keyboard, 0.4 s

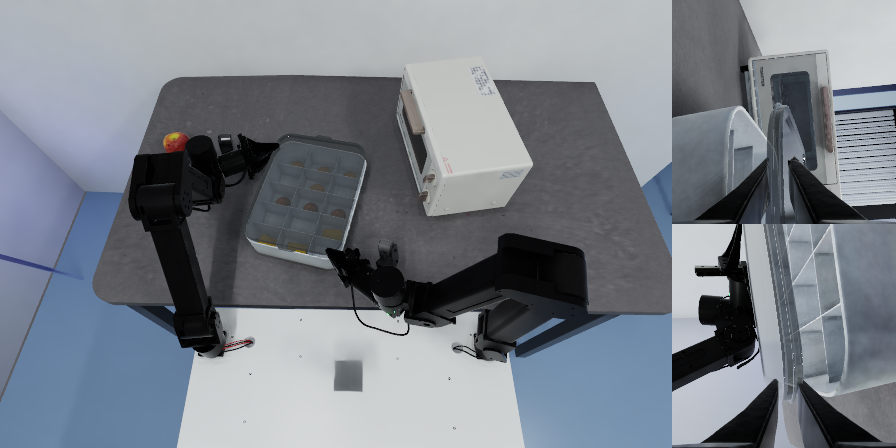R -25 778 351, -70 23 67, 19 97 -14, 12. L -167 779 648, 90 4 44, 9 -99 -9, 12. Camera 885, -1 88 48, 100 2 0

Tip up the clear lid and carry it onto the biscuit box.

R> f9 x12 L> f9 x12
